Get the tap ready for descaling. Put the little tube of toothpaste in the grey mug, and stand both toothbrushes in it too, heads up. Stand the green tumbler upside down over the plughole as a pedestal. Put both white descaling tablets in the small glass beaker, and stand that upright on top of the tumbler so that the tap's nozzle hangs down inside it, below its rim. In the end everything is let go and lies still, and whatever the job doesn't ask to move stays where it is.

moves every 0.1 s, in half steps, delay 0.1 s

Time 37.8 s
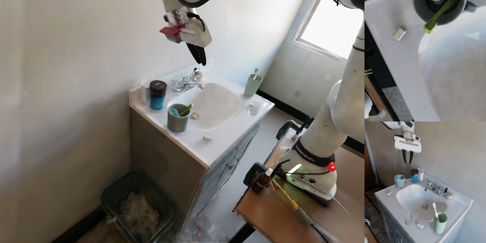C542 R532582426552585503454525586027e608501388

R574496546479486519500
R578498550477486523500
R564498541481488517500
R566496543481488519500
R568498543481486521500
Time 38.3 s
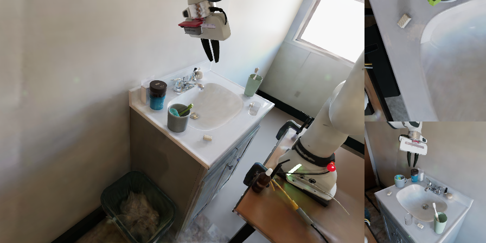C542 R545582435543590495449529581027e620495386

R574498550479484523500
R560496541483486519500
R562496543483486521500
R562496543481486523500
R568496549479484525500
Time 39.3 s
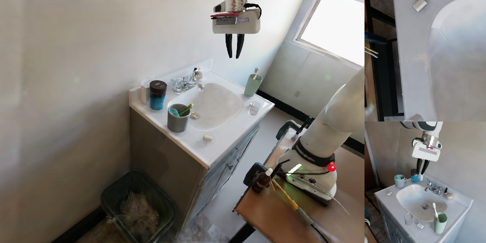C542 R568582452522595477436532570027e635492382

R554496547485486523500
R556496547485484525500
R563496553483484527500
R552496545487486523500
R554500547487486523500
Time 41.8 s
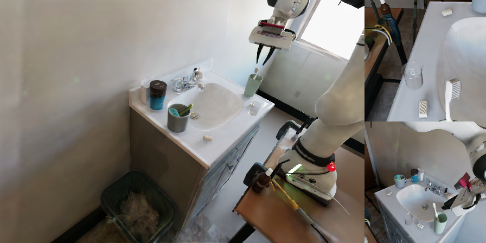C542 R614599485475579444414508550027e635501411

R515502525494488510500
R511500521494490510500
R507496518496490508500
R505494516496490506500
R503492514496490504500
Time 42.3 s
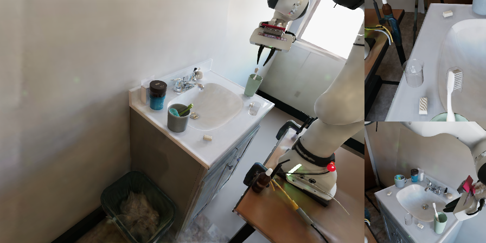C542 R615600486473578443414506550027e635503414

R501492512496490504500
R501492512496490504500
R501494514498492504500
R501496514500494502500
R502496510
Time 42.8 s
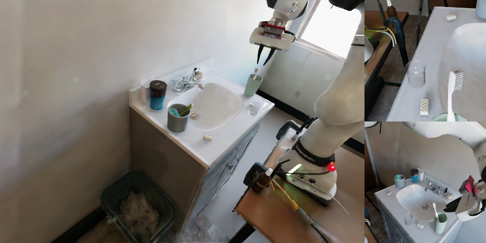C542 R616600487474576441412506547027e634504416

R500496504
hold
hold
hold
R500500496
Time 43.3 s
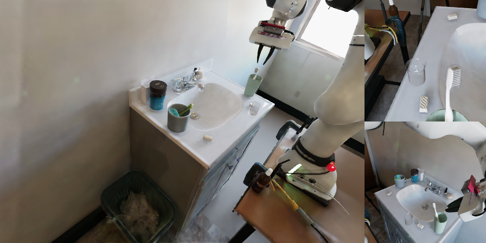C542 R616599488474576441411506545027e633505417

R500500496
R500500496
R498500496
R498500496
R498500496
R500500496
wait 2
R491520476
R484536457502500502500
R482540457
R480542455504502504500
R482538461506502504500
R484534465508502506500
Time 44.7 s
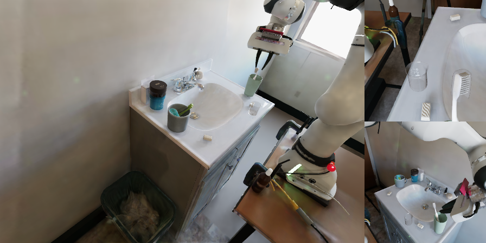C542 R614605482474575439411506545027e633503415

R484530469508500506500
R485524475508500504500
R485520481506500504500
R487518487506500502500
R486518491506500502500
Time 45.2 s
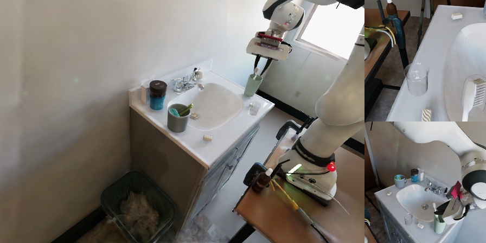C542 R612610476473575440411504545027e634502411

R488518493506500502500
R488516495506500502500
R490512498506500502500
R492508500506502502500
R492504504506502502500
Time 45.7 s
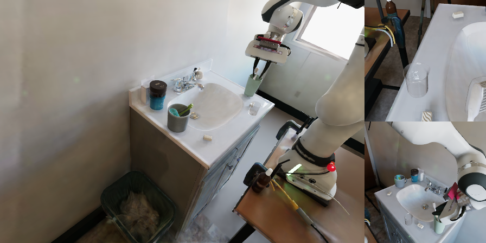C542 R611612474473575440411505545027e634501411

R492504504506500502500
R492504504506500502500
R492504504506500502500
R494504504
R496504502
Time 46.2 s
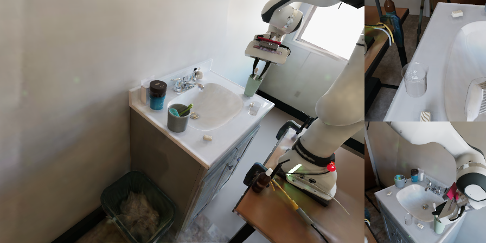C542 R610612474473576441411504546027e634501410

R496504504504500502495
R496502504502500502495
R498502504502500502490
R500500502502500502490
R502500502502502500490
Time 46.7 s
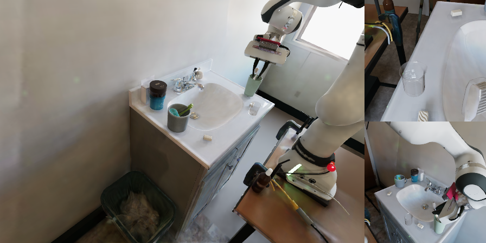C542 R610613474472576441411503545018e634501410

R502500500500502500492
R502500500500502500494
R500500500500500500495
R500500500500500500495
R500500500500500500495
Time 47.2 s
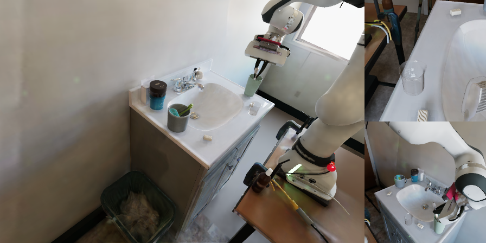C542 R610613474472576442411502546006e634500409

R500500500500500500495
R500500500500500500505
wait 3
R498464498
R496428496
R494394492
R497370488
R499362488496500496500
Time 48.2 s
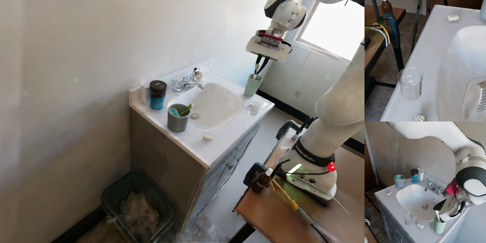C542 R609605474470577443411499546006e636499406

R503364488494500494500
R489376475494502494500
R474388465494502494500
R456424450496504494500
R441454439496506496500
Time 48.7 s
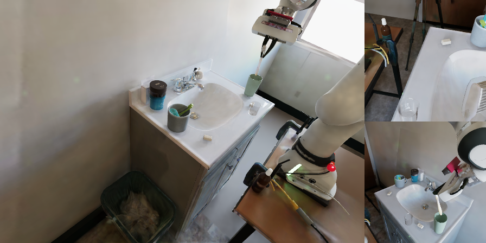C542 R605583471468577444412497547006e640494395

R431480431496508498500
R445496439496508498500
R443504441498510498500
R439504441500512500500
R429504436502512502500
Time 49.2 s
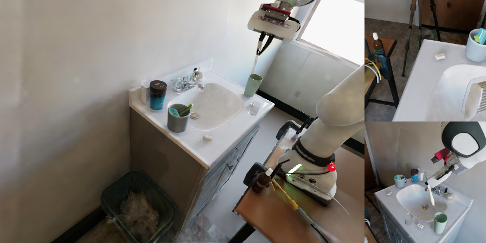C542 R594579461466576445413497549006e643492386

R443502447502510500500
R443500443502510500500
R439500441500512502500
R431500436500512502500
R445500447500510502500
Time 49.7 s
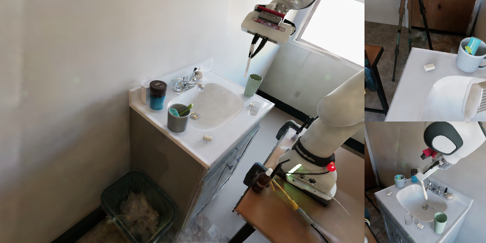C542 R583579451462576448415494553006e645491377

R441500445500510502500
R437498445500512502500
R429500438500512502500
R442498449500510502500
R443498445502510502500
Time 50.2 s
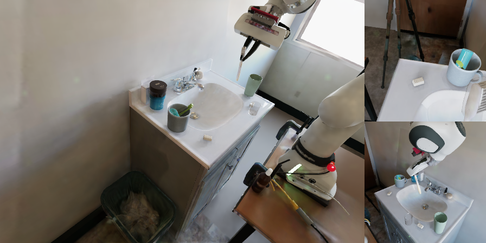C542 R572580442458576450418492557006e648491371

R439498443500512502500
R431498436500512504500
R443496447500510502500
R441496445500510502500
R437496445500510502500
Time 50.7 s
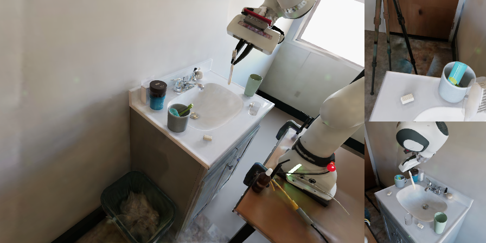C542 R560580431453575453421489560006e651492364

R429496438500512504500
R441496447500508502500
R441496445500508502500
R437494443498510504500
R427494438498510506500
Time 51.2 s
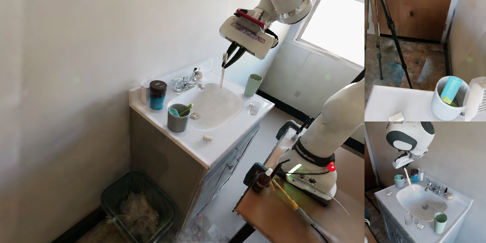C542 R549581421449575456424486564006e653493360

R441496447498508504500
R439496445498508502500
R435494443498510504500
R425494436498510504500
R439494445498508504500
